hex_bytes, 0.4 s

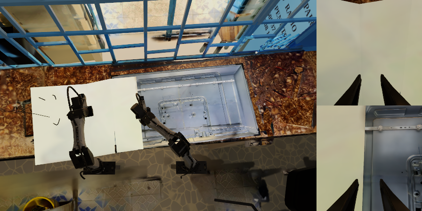R -31 1567 371, -12 86 49, 99 5 15, 46. L -376 1505 345, 4 95 32, 98 -10 16, 43. Camera 1656, 5 97 25, 100 -5 0

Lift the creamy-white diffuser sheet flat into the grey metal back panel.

8007A88007F97FF8107F98165A681A83087880D89B
